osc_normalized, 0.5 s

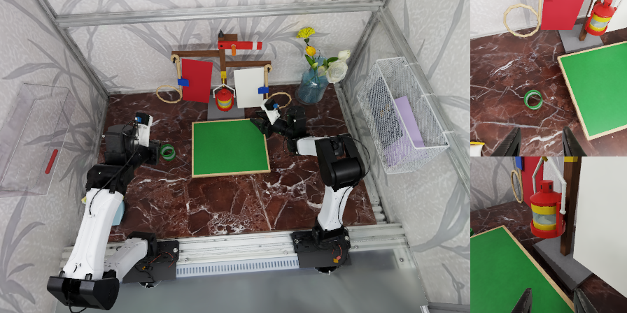R 468 -110 139, 60 77 -20, 78 -62 -3, 40. L 298 242 272, 74 -20 -64, -26 -96 0, 39. Camera -135 4 987, 45 -2 -89, -7 -100 -1

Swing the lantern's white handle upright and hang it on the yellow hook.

[-0.034, -0.049, 0.012, 0.002, -0.007, -0.008, 0.17, 0.000, 0.000, 0.000, 0.000, 0.000, 0.000, 0.16]
